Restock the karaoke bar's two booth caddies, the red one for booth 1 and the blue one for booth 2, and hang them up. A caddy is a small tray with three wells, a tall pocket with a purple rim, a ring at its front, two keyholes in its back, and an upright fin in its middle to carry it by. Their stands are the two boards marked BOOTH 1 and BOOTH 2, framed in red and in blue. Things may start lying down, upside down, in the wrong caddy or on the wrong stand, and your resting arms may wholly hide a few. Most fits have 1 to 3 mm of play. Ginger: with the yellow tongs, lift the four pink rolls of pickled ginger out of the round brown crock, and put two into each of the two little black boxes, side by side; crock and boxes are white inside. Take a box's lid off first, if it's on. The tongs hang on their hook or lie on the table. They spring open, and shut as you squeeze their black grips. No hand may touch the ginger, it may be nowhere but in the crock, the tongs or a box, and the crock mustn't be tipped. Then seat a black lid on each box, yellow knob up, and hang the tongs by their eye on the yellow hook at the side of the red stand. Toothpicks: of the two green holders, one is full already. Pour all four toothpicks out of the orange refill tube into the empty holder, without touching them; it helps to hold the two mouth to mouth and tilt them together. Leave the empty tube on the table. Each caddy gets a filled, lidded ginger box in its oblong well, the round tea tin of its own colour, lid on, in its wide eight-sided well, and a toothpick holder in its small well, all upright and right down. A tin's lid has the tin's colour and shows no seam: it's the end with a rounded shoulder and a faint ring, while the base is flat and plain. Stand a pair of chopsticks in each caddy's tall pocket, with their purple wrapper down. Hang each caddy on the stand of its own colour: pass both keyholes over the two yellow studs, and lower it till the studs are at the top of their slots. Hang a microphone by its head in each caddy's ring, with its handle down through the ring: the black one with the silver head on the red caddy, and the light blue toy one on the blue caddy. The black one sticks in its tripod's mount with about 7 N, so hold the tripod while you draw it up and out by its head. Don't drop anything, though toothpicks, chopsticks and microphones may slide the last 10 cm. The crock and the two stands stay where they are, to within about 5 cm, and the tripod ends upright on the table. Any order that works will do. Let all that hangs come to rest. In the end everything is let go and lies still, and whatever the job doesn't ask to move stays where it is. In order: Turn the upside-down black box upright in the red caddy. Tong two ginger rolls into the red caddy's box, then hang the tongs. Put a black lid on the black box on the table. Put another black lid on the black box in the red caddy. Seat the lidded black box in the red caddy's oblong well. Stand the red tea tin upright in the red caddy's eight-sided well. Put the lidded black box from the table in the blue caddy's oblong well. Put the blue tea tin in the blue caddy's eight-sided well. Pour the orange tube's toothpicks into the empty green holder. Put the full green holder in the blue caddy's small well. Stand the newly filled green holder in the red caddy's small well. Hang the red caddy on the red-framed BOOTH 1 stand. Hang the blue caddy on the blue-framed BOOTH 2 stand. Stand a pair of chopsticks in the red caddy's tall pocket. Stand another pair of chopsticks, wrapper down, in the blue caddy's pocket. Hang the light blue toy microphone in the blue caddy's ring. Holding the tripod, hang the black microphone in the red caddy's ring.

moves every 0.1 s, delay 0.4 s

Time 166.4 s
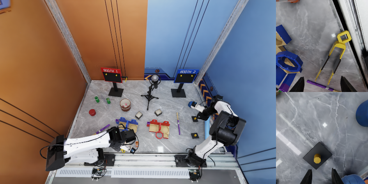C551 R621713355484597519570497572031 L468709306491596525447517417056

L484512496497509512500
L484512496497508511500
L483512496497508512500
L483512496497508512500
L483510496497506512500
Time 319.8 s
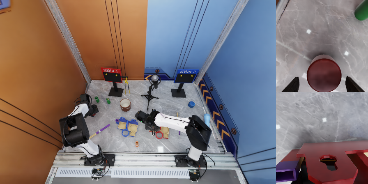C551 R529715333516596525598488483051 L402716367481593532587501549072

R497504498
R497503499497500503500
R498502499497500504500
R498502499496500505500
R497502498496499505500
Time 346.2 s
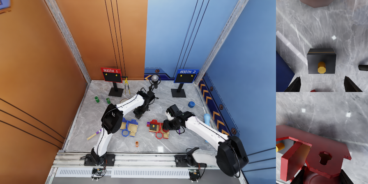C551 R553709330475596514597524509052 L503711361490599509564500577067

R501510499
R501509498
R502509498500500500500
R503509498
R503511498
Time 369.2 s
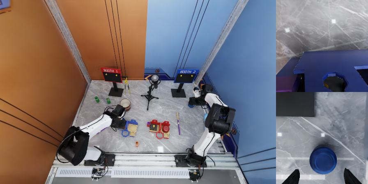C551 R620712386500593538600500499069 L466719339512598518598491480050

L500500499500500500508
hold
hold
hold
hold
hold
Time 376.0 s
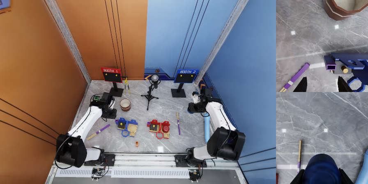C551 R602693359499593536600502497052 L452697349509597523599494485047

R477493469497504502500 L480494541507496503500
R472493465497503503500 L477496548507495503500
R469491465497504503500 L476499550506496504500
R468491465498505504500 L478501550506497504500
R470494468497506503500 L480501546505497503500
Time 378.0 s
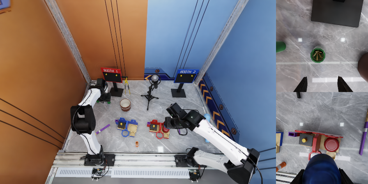C551 R549685327482593532598518501052 L434703390501594533600499498047

R467497507504502505500 L493504513
R464499508504502505500 L494504512
R456502508503501504500 L494505512501499501500
R467500507503501504500 L494505511
R468500509504501504500 L494504510
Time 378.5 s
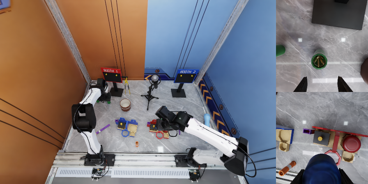C551 R536688325479593530598521502052 L433705392501594533600499498047

R465501510504501504500 L494501509
R457504510504500504500 L494500509
R455509512503501503500 L494499509
R456510513503501503500 L494500509
R459508514504501503500 L495500507
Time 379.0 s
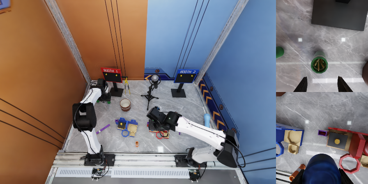C551 R524692326477593529597523503052 L433707393501595532600499498047

R459509514504501502500 L496501504
R460511514504501501500 L498500502
R469507512503501501500 L499499501
R475507511503501501500 L499499501
R479506510503501501500
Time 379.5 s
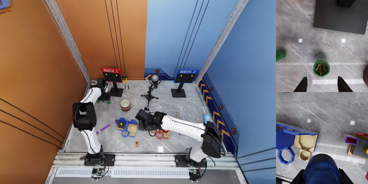C551 R508699329476593528597524505052 L432706395501594533600500499047

R478506510503501501500
R479507509503501501500
R483506508503501501500
R486505507503501501500
R490501506504501501500
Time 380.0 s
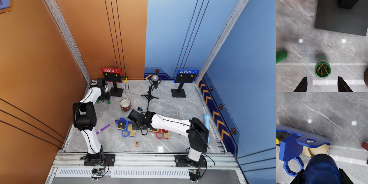C551 R497704332476593527597524505052 L431706396500594534600500499047

R490501506504501501500
R490502506503501500500
R491502506503501500500
R492503506503501500500
R494503505503501500500
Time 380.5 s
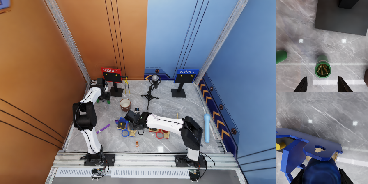C551 R492708333476593527597524505052 L431706396500594534600500499047

R495504505503501500500
R496505505
R497503504
R498502504
R499502503
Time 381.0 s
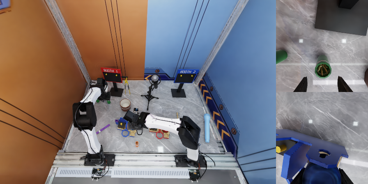C551 R490710334476593528597524505052 L431706396500594534600500499047

R500502503
R500503502
R500503502
R500502502
R500502501
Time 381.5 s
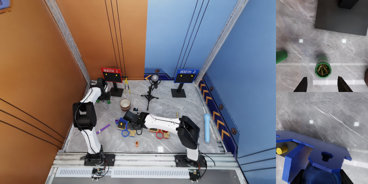C551 R489710334475593528597525505052 L431706396500594534600500499047

hold
hold
hold
hold
R500504499
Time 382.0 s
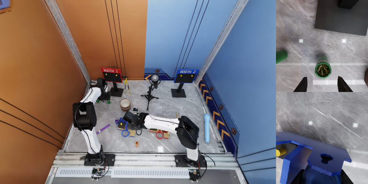C551 R489711335476592530597524505052 L431706396500594534600500499047

R500508499
R501511499
R503513500
R504512500
R504509500
R504508501499499499500
R506507502
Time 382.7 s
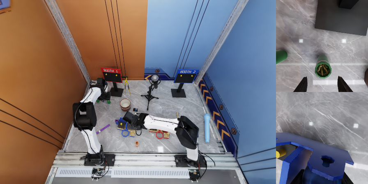C551 R489712335475592531597524505052 L431706396500594534600500499047

R507506502
R508507501
R509506500500499498500
R509504501500499497500
R507502501500499497500
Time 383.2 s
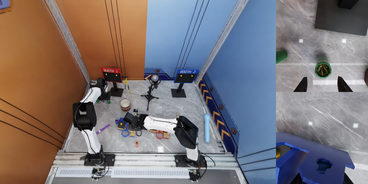C551 R489715335476592530597524505052 L431706396500594534600500499047

R506501501501499496500
R505501501501499495500
R505501501501499494500
R504501502501499495500
R503500500501499494500
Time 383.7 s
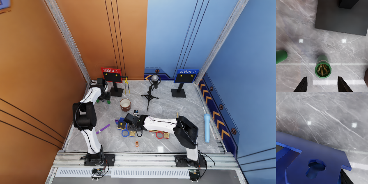C551 R491716335477593530597522505052 L431706396500594534600500499047

R504500500501499494500
R503499500501499494500
R504499500501499494500
R503499500501500494500
R503499500501500494500
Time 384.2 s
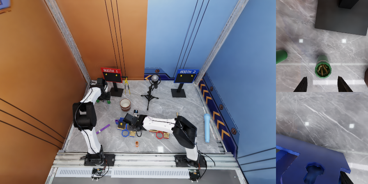C551 R491717335481593532598518505052 L431706396500594534600500499047

R503499500501500494500
R504499499501500495500
R504499499501500495500
R502499499501500495500
R500499500501500496500
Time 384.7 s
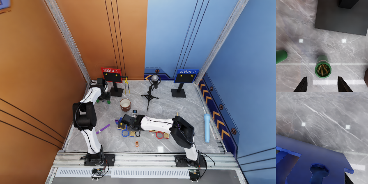C551 R491718335486593533599513506052 L431706396500594534600500499047

R501499500501500497500
R502499500
R502499500
R502499500
R502499500
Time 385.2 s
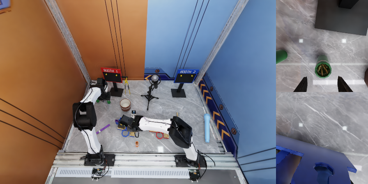C551 R490718335489593534599509506052 L431706396500594534600500499047

R502499500
R502498500
R502498500
hold
hold
hold
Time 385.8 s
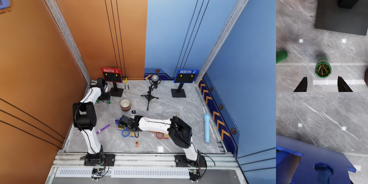C551 R490718335490593535599508506052 L431706396500594534600500499047

hold
R500499500500500500514
R500500500500500500514
R500500500500500500510
hold
hold
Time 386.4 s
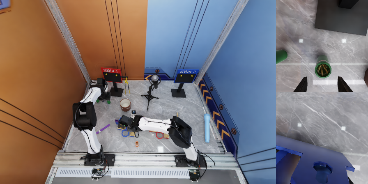C551 R491718335491593535600507506054 L431706396500594534600500499047

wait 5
R502493497499500499500
R505486494
R505481493
R505479492
R502474495502499501500
R500471498505499503500
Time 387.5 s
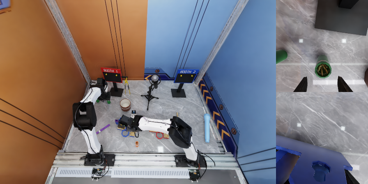C551 R491717335492593535600507506065 L431706396500594534600500499047

R501469499509498504500
R502469500511498504500
R510470495515497504500
R519472490518496504500
R528476483520495503494
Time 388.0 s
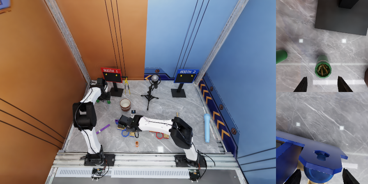C551 R491713333492593535600506507065 L431706396500594534600500499047

R530476481520495504494
R530478481520496505488
R530482481520496505488
R531486480519497505488
R531489478519497505490
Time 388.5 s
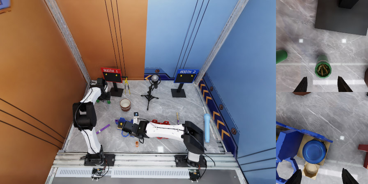C551 R497706327487586550599507514061 L431706396500594534600500499047

R521490488514499505494
R518491485516499507500
R517492480518497509500
R518495480516497507500
R508493478518495510500
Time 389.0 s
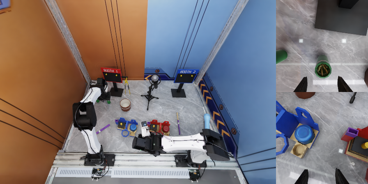C551 R510703316479573565597505525042 L431706396500594534600500499047

R497492478520494513500
R487495475522492514500
R476495475522491515500
R479494488517495513500
R479496494516496511500
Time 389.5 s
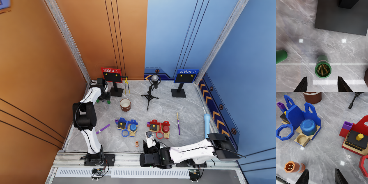C551 R514703306468559574593506535041 L431706396500594534600500499047

R478496496516495511500
R483497497513496508500
R485498500512497507500
R485495503511497508500
R489500506511497507500
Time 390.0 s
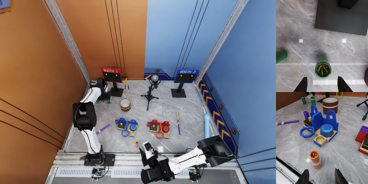C551 R506704297452537579587508548041 L431706396500594534600500499047

R493503508511497505500
R495497508507499506500
R497494508505500505500
R500495507503501504500
R504501508503501501500
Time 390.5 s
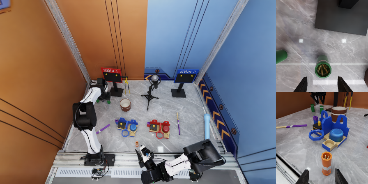C551 R500708296445524580583504556041 L431706396500594534600500499047

R506506509503501498500
R507507509503501498500
R506507509503501498500
R505506507503501498500
R505503506
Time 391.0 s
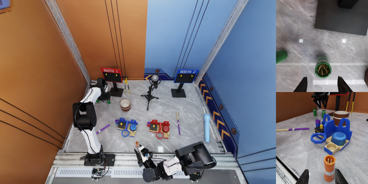C551 R498709297443518580582504557041 L431706396500594534600500499047

R505500505
R505500505
R505500505
R505501505
R505501504
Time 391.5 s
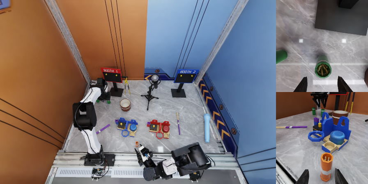C551 R499711299444518581582501557041 L431706396500594534600500499047

R503500503
hold
hold
hold
hold
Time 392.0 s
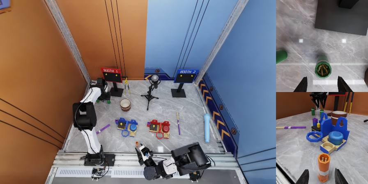C551 R500711300444517581582500557041 L431706396500594534600500499047

R496502504499499501500
R492504508499498502500
R492504507
R491506504499497501500
R490504502499496501500
R490505502499497501500
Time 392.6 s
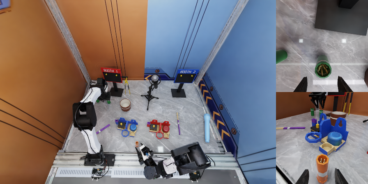C551 R500711301445517582583500556041 L431706396500594534600500499047

R490505502499497501500
R489504501499497501500
R488502500498496502500
R488502500498497502500
R489503500498497502500
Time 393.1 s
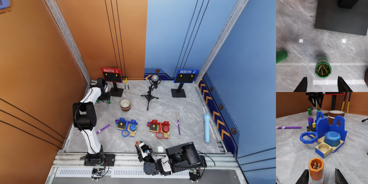C551 R500714305446516583584499554041 L431706396500594534600500499047

R490503499499497501500
R491502498499497501500
R491500497499497501500
R491499496498497502500
R491500497498497501500
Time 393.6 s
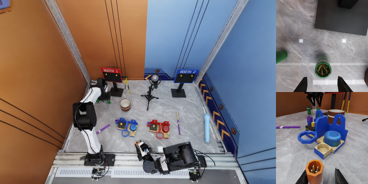C551 R499716307447517583584499554041 L431706396500594534600500499047

R492500497498497501500
R494500497499497501500
R496501498
R498501499
hold
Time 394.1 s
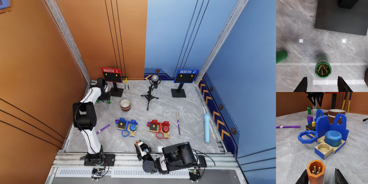C551 R498716307446516583584499555041 L431706396500594534600500499047

hold
hold
hold
hold
hold
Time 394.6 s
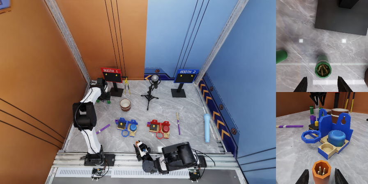C551 R497716306444517581583500557041 L431706396500594534600500499047

R500500500500500500495
R500500500500500500495
R501500500500500500490
R501500500500500500490
R501500500500500500490
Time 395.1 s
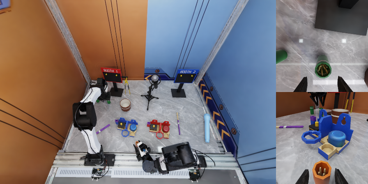C551 R497716306444517581582500557040 L431706396500594534600500499047

R501500500500500500490
R501500500500500500490
R501500500500500500490
R501500500500500500495
R501501500500500499495
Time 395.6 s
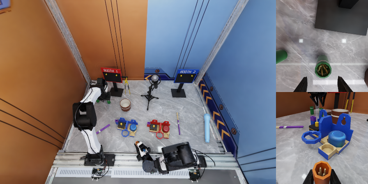C551 R496716306444517581582501557023 L431706396500594534600500499047

R501500500500500500495
R500500500500500500505
R501501500
hold
L501506504
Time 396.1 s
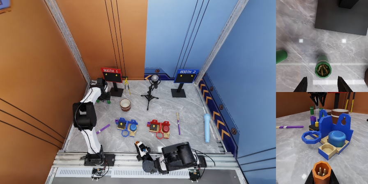C551 R497716306444517581582501557021 L431706396500594534600500499047

L501510507501501500500
L501510508
L501510508
L501509508
L501508507
L501510506
L501511505
L501510503
L502510502
